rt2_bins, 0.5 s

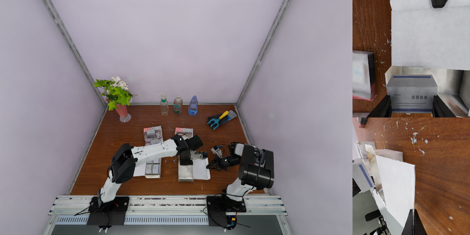R 187 -240 52, -1 77 -64, -1 -64 -77, 1. L 216 -117 95, 14 -22 -97, -99 1 -15, 47. Camera -120 -47 889, 64 0 -77, 0 -100 0

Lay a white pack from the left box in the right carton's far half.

0 128 128 128 128 128 128 255 128 127 104 136 133 128 132
